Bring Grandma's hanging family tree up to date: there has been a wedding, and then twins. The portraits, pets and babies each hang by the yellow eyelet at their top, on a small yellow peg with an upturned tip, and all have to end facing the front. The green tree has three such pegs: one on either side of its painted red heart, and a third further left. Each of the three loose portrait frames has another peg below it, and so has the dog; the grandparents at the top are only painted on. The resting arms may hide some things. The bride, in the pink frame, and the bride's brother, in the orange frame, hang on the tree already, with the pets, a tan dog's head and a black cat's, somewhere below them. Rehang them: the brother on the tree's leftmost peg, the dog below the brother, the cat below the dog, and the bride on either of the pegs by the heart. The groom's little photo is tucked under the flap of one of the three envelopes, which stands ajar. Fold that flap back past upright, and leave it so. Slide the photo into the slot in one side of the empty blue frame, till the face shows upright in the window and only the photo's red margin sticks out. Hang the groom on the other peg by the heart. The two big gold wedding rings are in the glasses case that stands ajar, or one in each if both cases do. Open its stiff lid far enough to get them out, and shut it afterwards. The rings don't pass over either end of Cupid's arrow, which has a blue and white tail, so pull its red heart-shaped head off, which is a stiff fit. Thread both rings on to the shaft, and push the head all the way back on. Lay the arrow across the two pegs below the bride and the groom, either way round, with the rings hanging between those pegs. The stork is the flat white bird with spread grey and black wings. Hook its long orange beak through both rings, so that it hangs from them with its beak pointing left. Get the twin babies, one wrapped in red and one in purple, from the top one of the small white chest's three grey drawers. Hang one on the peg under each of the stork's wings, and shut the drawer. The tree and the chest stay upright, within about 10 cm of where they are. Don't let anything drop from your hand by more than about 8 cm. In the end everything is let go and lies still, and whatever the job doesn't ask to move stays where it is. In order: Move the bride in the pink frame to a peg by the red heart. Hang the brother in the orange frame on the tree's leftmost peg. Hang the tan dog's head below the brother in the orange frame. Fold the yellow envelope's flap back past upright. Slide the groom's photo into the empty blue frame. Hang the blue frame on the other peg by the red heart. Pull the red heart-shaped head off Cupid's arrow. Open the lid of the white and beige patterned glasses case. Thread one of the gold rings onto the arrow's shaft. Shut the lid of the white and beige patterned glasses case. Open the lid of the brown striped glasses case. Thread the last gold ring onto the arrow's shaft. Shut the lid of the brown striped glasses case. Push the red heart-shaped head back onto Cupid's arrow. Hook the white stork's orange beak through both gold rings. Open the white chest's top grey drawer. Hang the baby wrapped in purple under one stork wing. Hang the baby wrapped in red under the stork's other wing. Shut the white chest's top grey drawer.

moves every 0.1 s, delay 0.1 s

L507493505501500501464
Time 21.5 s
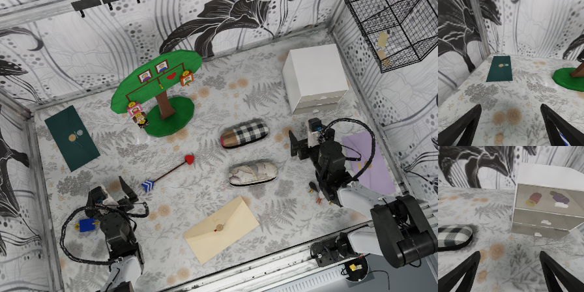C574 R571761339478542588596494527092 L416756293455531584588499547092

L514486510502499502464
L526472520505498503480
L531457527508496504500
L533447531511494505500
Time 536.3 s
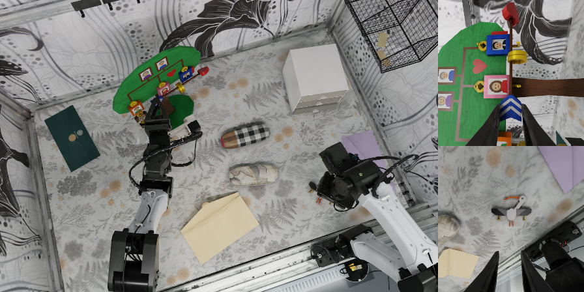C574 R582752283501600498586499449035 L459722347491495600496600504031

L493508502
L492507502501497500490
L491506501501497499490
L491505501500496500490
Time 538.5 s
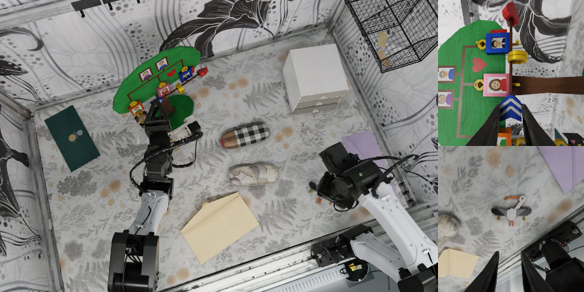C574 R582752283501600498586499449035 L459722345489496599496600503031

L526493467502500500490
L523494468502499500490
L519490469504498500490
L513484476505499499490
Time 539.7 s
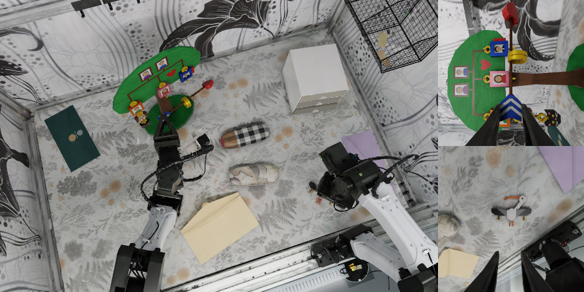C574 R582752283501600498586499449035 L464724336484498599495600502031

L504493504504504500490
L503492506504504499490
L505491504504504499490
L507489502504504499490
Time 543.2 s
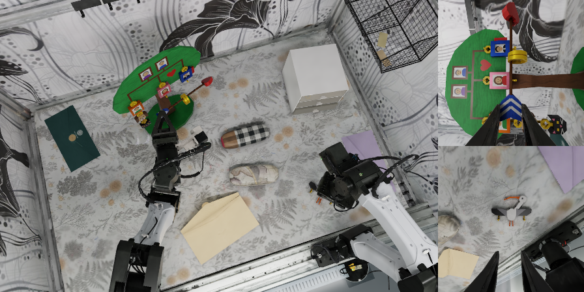C574 R582752283501600498586499449035 L463723338487495599496600504031

L502496499
L502497499
L499496503
L497495507
L498496507
L497501508
L494508508497501500490
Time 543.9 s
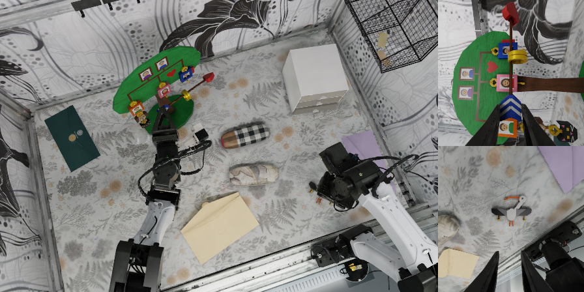C574 R582752283501600498586499449035 L464719339488492599496600508031

L492510509496501500490
L493510507496500500490
L494510507496500500490
L495512508495500500490
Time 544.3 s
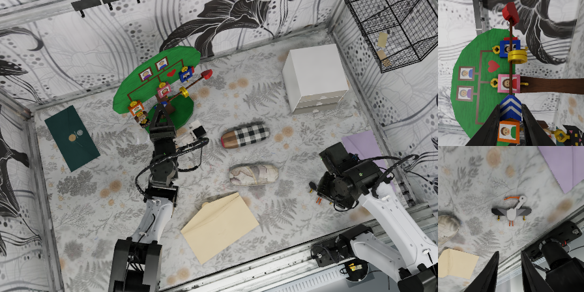C574 R582752283501600498586499449035 L463718341489491599496600509031

L493513510495500500490
L493513508495500500490
L495514505495500500490
L497514503495500500490
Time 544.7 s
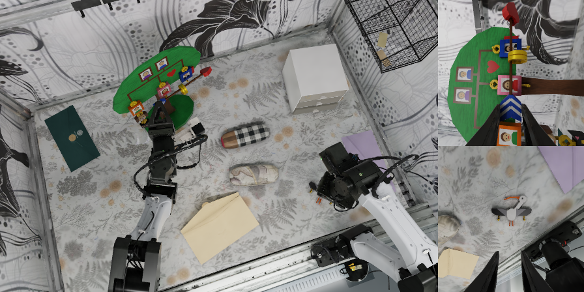C574 R582752283501600498586499449035 L462718343489491599496600508031

L497514502496500499490
L497513502496500499490
L497513502496500499490
L497513502496500500490
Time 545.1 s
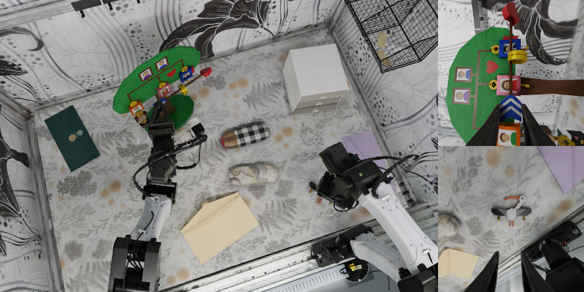C574 R582752283501600498586499449035 L462718343489492599496600508031

L497513502496499500490
L496513502496499500490
L496513502496499500490
L496513502496499500490
L496513502496499500490
L496513502496499500490
L496512502496499500490
L497508501497499500490
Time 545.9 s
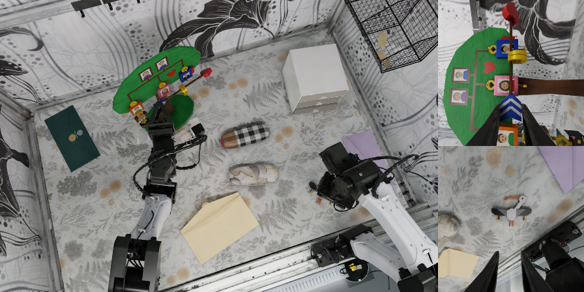C574 R582752283501600498586499449035 L462720343489493599496600506031

L499504500
hold
hold
hold
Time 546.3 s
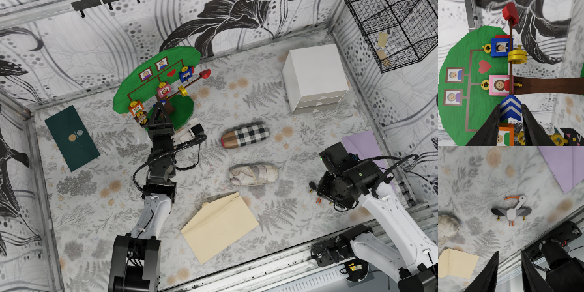C574 R582752283501600498586499449035 L461722344489495599496600505031

L498500502
L495501504
L493501506
L492501507
L494501507
L496501507
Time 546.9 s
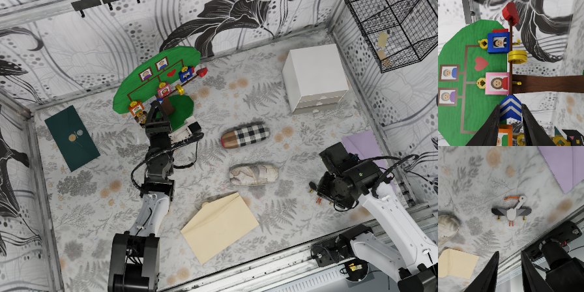C574 R582752283501600498586499449035 L459722345488495599496600504031

L497503505
L497505504
L497506503
L497505503
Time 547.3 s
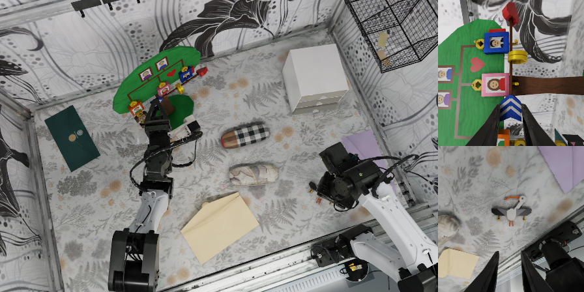C574 R582752283501600498586499449035 L459723347490496599496600504031

L496503503
L495505503
L495504502
L494504502
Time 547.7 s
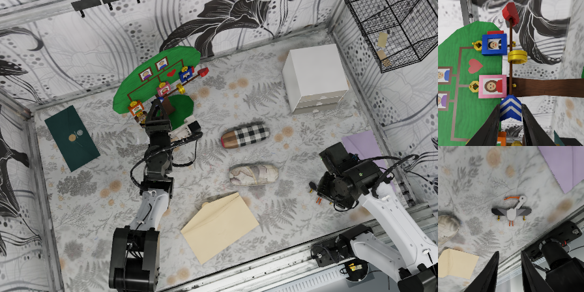C574 R582752283501600498586499449035 L459724347491495599497600505031

L493503501
L493503501
L493503501
L493503501
L493503501
L494503501
L494503501500497500490
L494503501500497500490
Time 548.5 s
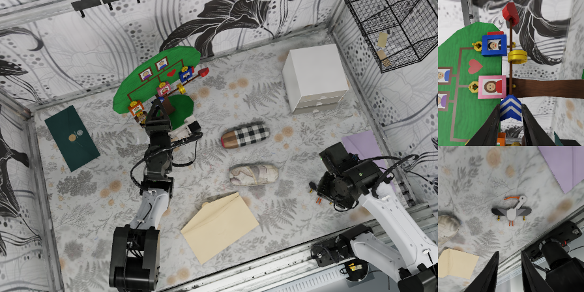C574 R582752283501600498586499449035 L459724347491495599497600505031

L494503501500497500490
L494502500499497500490
L494502500499497500490
L494502500499497500490
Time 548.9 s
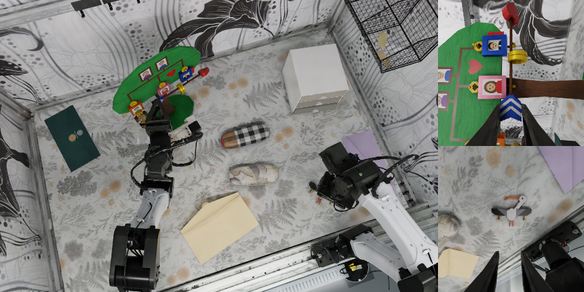C574 R582752283501600498586499449035 L459725347491494599497600506031

L497501498
L500501496499498500490
L503500495
L505499493500499500490
L505499493
L507497491
L510495490
L511492489
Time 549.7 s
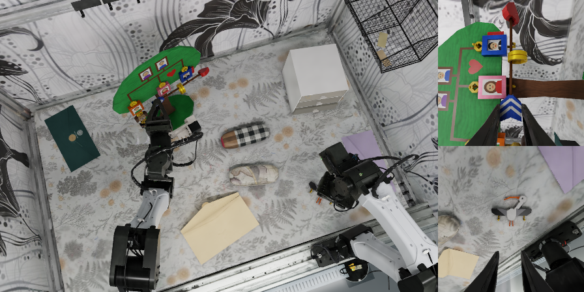C574 R582752283501600498586499449035 L459725347491494599497600506031

L511489488
L510490488
L510490489
L509490491
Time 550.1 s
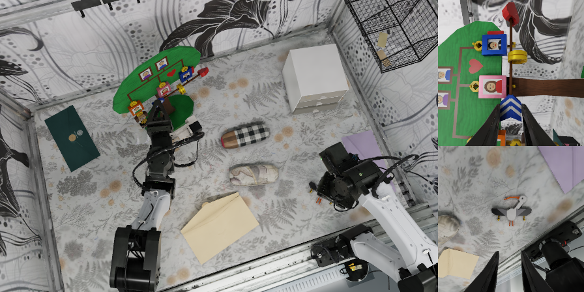C574 R582752283501600498586499449035 L459724346489495599497600505031

L510490491
L510490491
L510490491
L510490491
L510490491
L509490493
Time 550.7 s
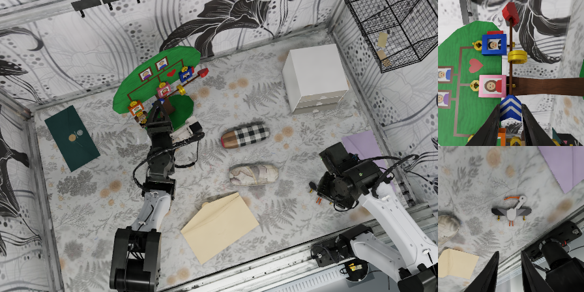C574 R582752283501600498586499449035 L460724346488495599497600504031

L506492496
L502497498
hold
L500502500
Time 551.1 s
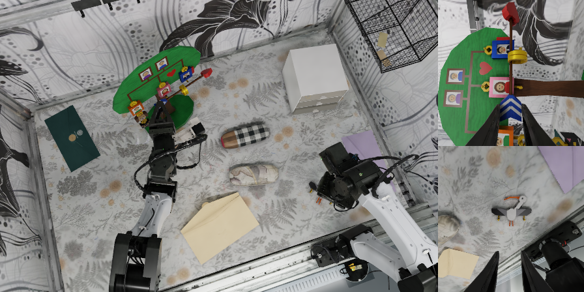C574 R582752283501600498586499449035 L462722344490494599497600506031

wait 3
L499501502
L498502504500499500490
L498502506500497500490
L497503507500496500490
L498503507
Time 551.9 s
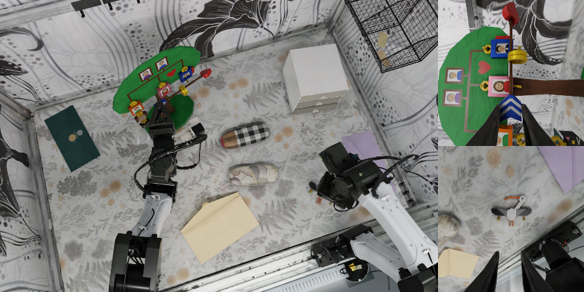C574 R582752283501600498586499449035 L461722344488494599497600506031

L499503507
L500504507
L500504507
L501504507
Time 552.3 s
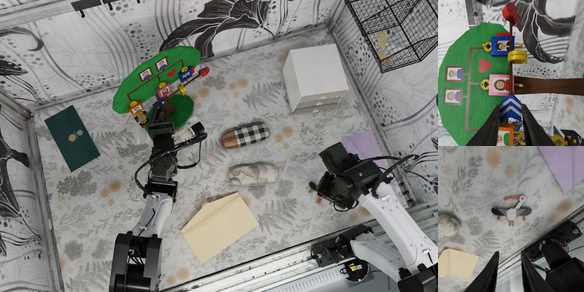C574 R582752283501600498586499449035 L461721344486494599497600506031

L501504507
L501504507
L501504507
L501504507
L501505506
L501506505
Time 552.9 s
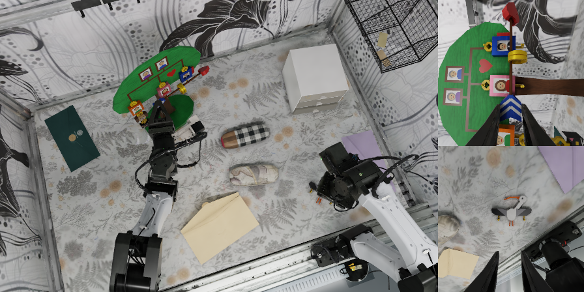C574 R582752283501600498586499449035 L461721345486493599497600506031

L501506505
L501506505
L501506505
L501506505
L501506505
L501506505
L501505504
L501503502
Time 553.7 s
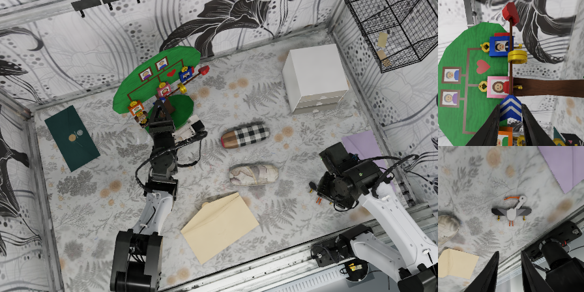C574 R582752283501600498586499449035 L461722345486494599497600506031

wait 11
L498500500
L496501501499500500490
L494502501
L494503501498499500490
L496504500
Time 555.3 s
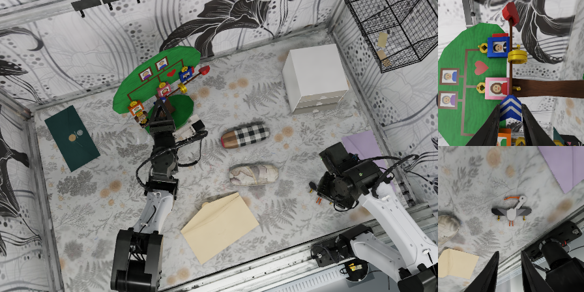C574 R582752283501600498586499449035 L461722346486494599497600505031

L496503500
L496503500
L496502500
L496501500
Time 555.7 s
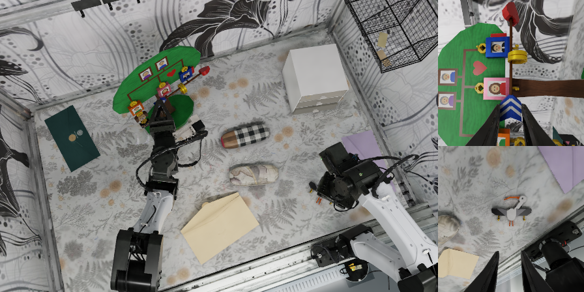C574 R582752283501600498586499449035 L461723346486495599496600504031

L496501500
L496501500
L496501500
L496501500
L496500500
L496500500
L496500500
L496500500
L496500500
L496500500
L496500500
L496500500
L497500500
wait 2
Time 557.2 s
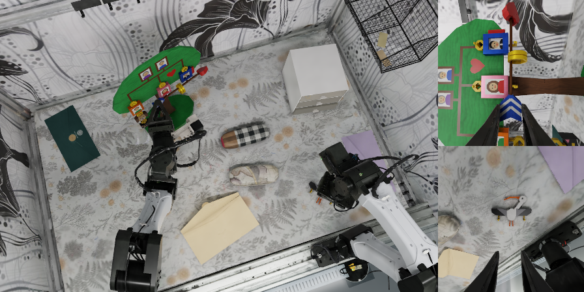C574 R582752283501600498586499449035 L460723346485496599496600504031

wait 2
L499499500
L497499500
L496499500
L495499500
L495500500
L496501501
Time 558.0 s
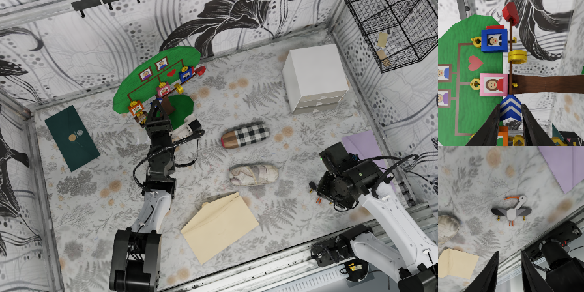C574 R582752283501600498586499449035 L458724346485496599496600503031

L496500500
L497500500
L497501500
L497500500
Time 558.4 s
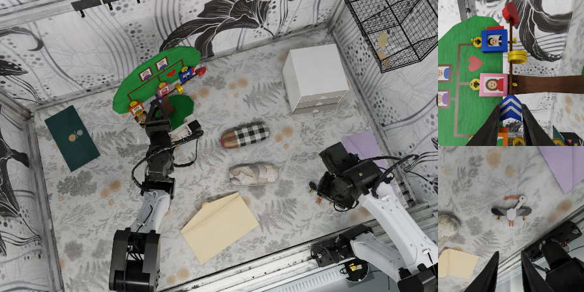C574 R582752283501600498586499449035 L458724346486496599496600503031

L497500500
L497500500
L497500500
L497500500
L497500500
L497500500
L498500500
L498500500
L498500500
L498500500
L498500500
L498500500
L498500500
L498500500
L498500500
L498500500
L499500498
L500499496
L501498494
L502497493
L502498493
L502497493
L502498493
L502497493
L502497493
L503497494
L506497494
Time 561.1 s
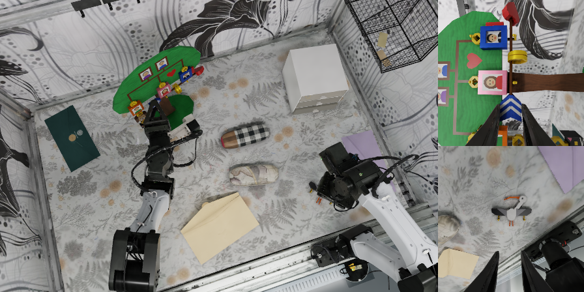C574 R582752283501600498586499449035 L457724346485496599496600503031

L507497494
L507497494
L507497494
L507497494
L507496495
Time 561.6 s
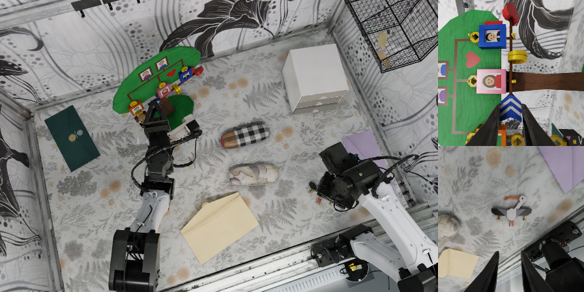C574 R582752283501600498586499449035 L457724346484497599497600503031

L507495496
L505495498
L505496498
L505496498
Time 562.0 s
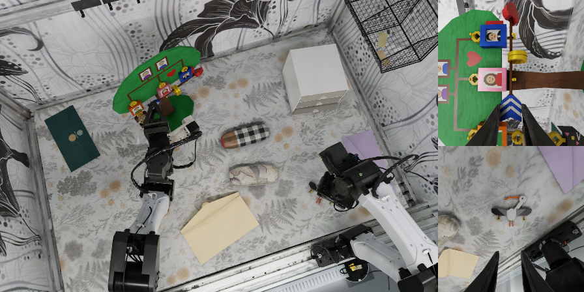C574 R582752283501600498586499449035 L457724345484497599497600503031

L505496498
L504496498
L505496499
L504496499
L504497500
L504498500
L504498500
L505498500
L504498500
L504498500
L504498499
L504498500
L504498500
L504498500
L504498500
L504497500
L504498500
L504498500
L504498500
L504498500
L504498500
L504498500
L504498500
L503498500
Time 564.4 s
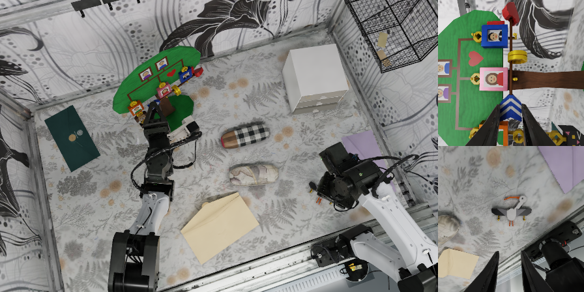C574 R582752283501600498586499449035 L457724345484496599497600503031

L502499500
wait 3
L500501500499500499490
L498502500
L497503500
L495503501
L496503501
L497503501
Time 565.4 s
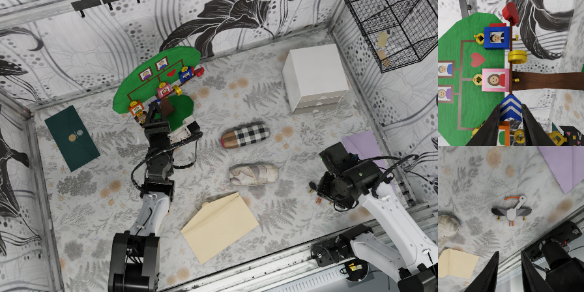C574 R582752283501600498586499449035 L457723345485496599497600504031

L497503500
L497503500
L497503500
L497503500
L497503500
L497503500
L497503500
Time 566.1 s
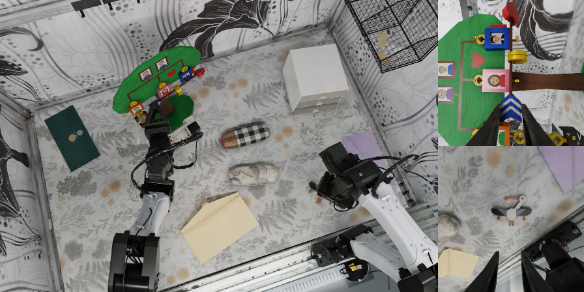C574 R582752283501600498586499449035 L458723345485496599497600504031

L497503500
L497503500
L498502500
hold
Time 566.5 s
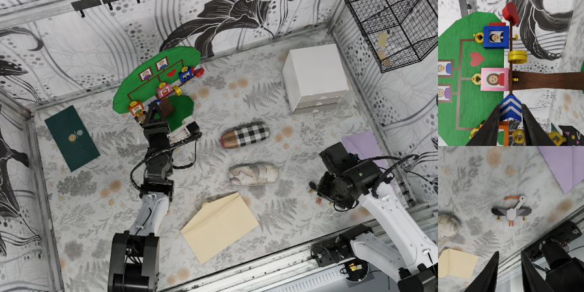C574 R582752283501600498586499449035 L457723345485496599498600503031

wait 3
L499501500
L498501500
L497501500499499500490
L496500501
L498500501
